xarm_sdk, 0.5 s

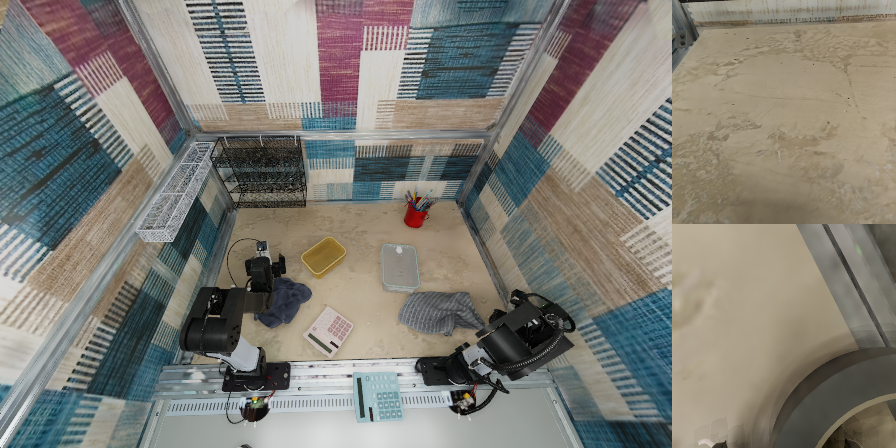R 140 -510 18, 36 -18 -91, -46 -89 -1, 48. L 386 321 86, 89 17 -41, 13 -98 -11, 95. Camera -113 56 901, 63 -1 -78, -2 -100 -1
right.set_servo_cartesian([139.8, -509.8, 17.9, -179.2, -24.0, -28.0])
right.set_gripper_position(430)
left.set_servo_cartesian([386.4, 321.5, 85.6, -164.8, -64.5, -6.1])
left.set_gripper_position(850)

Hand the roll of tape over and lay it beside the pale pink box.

right.set_servo_cartesian([138.4, -509.9, 15.5, -179.3, -23.2, -28.2])
right.set_gripper_position(428)
